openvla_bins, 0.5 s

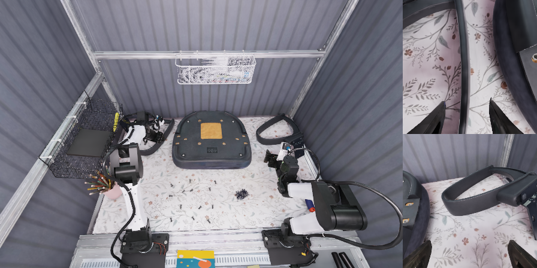R 397 100 924, 15 -53 83, 98 17 -7, 90. L -251 23 1040, 25 20 95, 91 29 -30, 50. Camera 881, -1 -64 -77

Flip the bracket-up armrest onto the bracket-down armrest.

128 128 128 128 128 128 255 131 134 158 126 128 128 141
